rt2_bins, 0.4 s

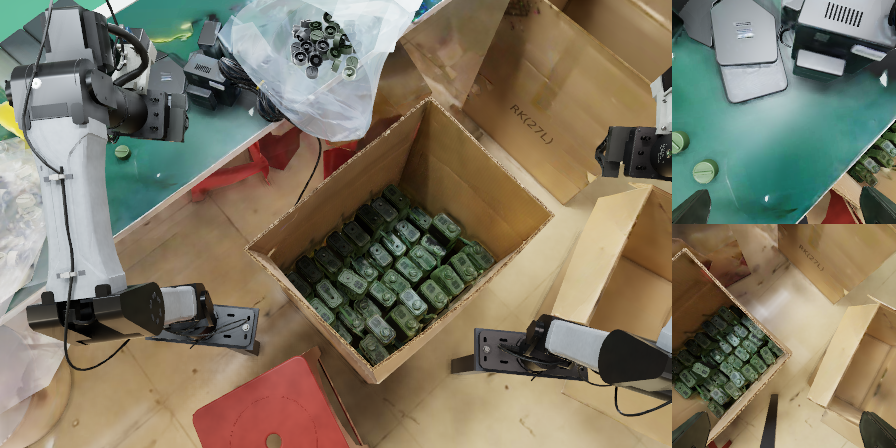R 267 -362 876, 47 -2 -88, 0 -100 2, 92. L 270 363 863, 43 0 -90, 1 -100 1, 92. Camera -99 47 1487, 34 3 -94, 9 -100 0

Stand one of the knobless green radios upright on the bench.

0 128 128 128 128 128 128 0 123 101 128 127 130 136 66
